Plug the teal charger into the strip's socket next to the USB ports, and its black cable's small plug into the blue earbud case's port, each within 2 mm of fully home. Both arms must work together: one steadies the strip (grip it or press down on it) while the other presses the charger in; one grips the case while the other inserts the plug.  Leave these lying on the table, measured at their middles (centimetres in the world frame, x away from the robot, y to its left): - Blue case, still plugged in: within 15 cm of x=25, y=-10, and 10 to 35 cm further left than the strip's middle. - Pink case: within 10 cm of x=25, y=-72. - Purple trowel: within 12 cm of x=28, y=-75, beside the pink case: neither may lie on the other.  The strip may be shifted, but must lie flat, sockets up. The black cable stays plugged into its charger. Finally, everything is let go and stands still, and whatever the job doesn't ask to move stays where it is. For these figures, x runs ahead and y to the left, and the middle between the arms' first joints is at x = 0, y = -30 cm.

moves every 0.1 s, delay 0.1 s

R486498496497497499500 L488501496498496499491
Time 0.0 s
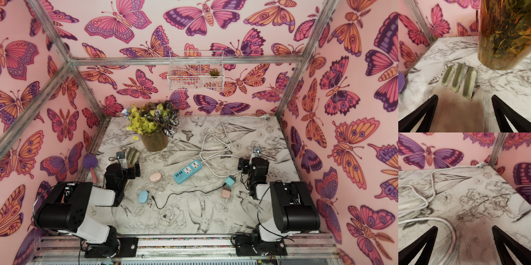C551 R566708374516545588599498484095 L406710370490542590599507507095

R471496492494495499500 L476501492497493498491
R460493488492493498500 L466501489496490497495
R470492491494496499500 L472499491497491497500
R474493492493498498500 L474501489496492496490
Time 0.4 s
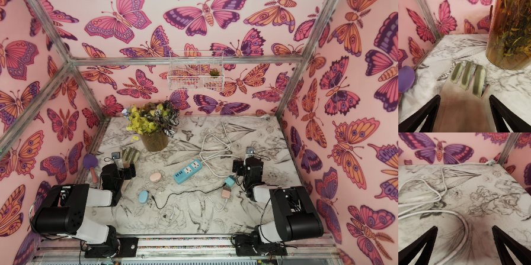C551 R556708371509549587600496492095 L399710368484544588599507515087

R472495491492498498500 L474504488495492495490
R463492490491496498500 L466503487495489495494
R474491493494498499500 L475501490496492496500
R475492493493499498500 L476500491496493496491
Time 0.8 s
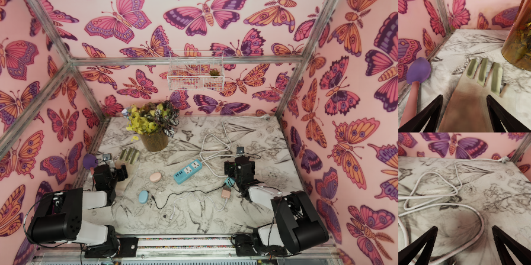C551 R543706368502556583600494501095 L388712364475550583596505526077

R473495490492499497500 L473498492496492495491
R462492489491496497500 L465496492497490495495
R474492493494498498500 L474494496498492496500
R476495492493499498500 L475495496498492496490
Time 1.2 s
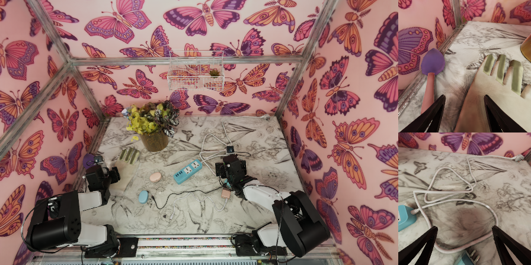C551 R533705365498561579599493508095 L380713361469554578594504534069

R474499491491499497500 L473495495498492496490
R462498490490496497500 L464494493498489496494
R473497493493498497500 L473493495499492497500
R475499492493499497500 L474494495498493496491
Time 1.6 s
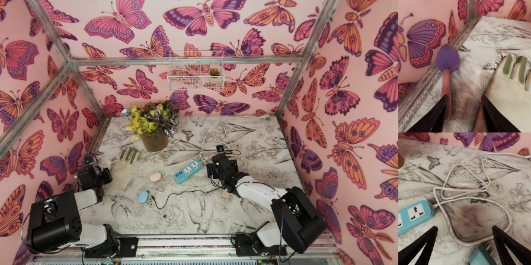C551 R520703363493567574599493516095 L370713357462559572589502545059

R473501491492498496500 L472496494497492496491
R462500491491496496500 L464496492497490496495
R473498494493498497500 L473496495498492497500
R475499494493498497500 L487500498498496497500
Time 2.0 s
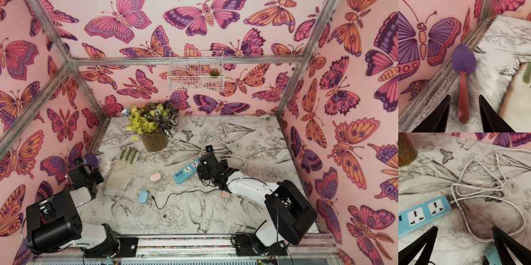C551 R510704361491572569597492521095 L361712355458561567585501552051

R473501493492498496500 L497500501
R461501492491495496500 L498499502
R470500493493497497500 L497496504
R472502492493497497500 L497495504
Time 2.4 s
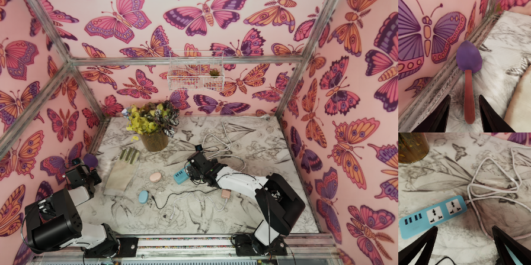C551 R499704359489576563596492527095 L360714354458564564584502554051

R471503491492496497500 L497495505
R460504491491494497500 L497495505
R469503492492495497500 L497495505
R470504492492496497493 L497495505
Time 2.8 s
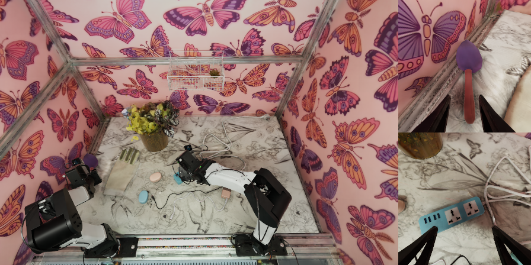C551 R488704358487580558594492532095 L360714354458564564584502554051

R469505491491496497493 L497495505
R460505491490494497500 L497495505
R470505491492495497500 L497495505
R471506490492495496500 L497495504
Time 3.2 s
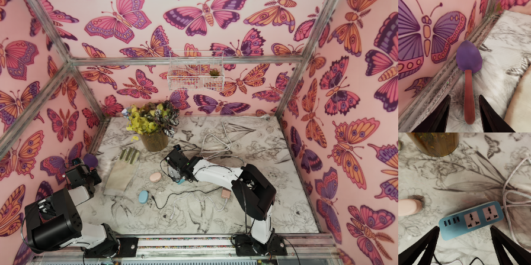C551 R477705357484584552592494538088 L360713354458564564584501554051

R470508490491495496500 L498497502
R460509491490494496500
R471508491492495497500
R473509489492495496494
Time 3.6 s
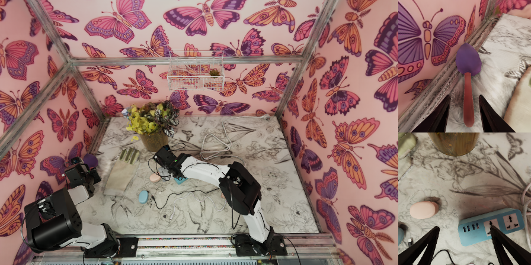C551 R465707357482587546590495544088 L360712355458563565584501554051

R472510489491495495494
R463510492491494496500
R471511490492495496500
R480512488492495495500
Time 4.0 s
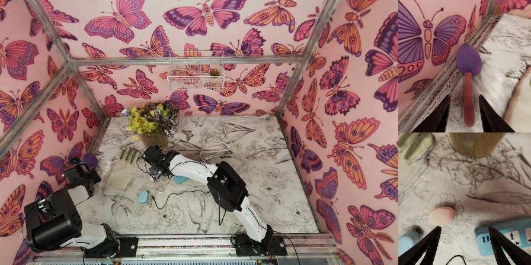C551 R451709356480590539587498550083 L359713355458564565584500554051

R485510489492496494500
R483508492493496495500
R486508491494496495500
R491509490494497495500
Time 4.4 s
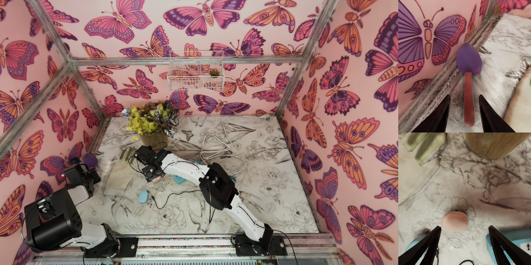C551 R445710356480592534585500552083 L359713355458564565584500554051

R494509490495497495500
R495508491495497495500
R496508491496497495500
R495507492496497495500
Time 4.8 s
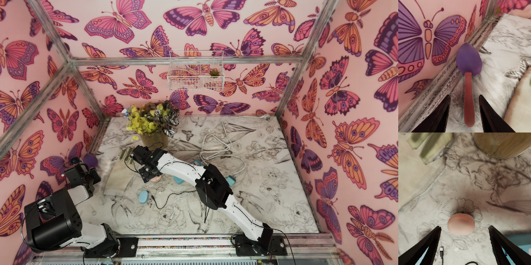C551 R442711355480593531584500554083 L359713355458564565584500554051

R495508492496497495500
R497507492496498496500
R502508491497498496500
R504507491497498495500
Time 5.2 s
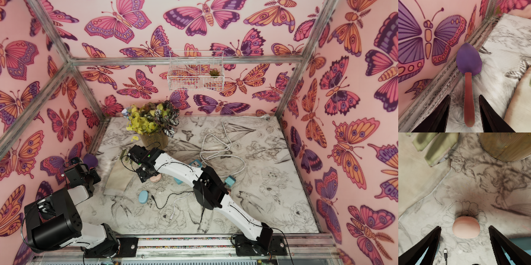C551 R439711355480593530584501554083 L359713355458564565584500554051

R504506492498498496500
R503506493498498496500
R502505493498498497500
R503505494498498497500
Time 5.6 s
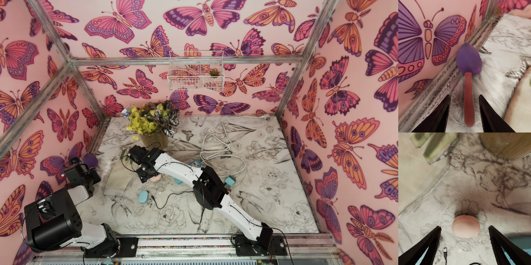C551 R440712355480594529584501554083 L359713355458564565584500554051

R503505494498498496500
R503505494499499496500
R503505494499499497500
R502505494499499497500
